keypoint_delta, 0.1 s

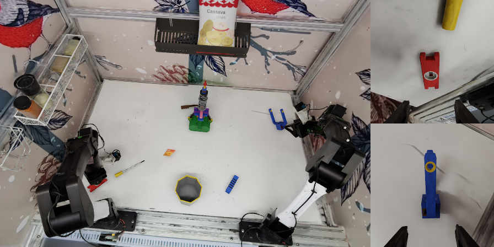R 522 849 522, -33 76 56, 86 -1 52, 54. L -365 861 266, -20 96 -18, 65 0 -76, 51. Camera 935, 1 85 53, 100 -1 0

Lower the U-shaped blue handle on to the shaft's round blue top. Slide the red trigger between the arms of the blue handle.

R495513508495500497503499503 L497515498504500498498500505
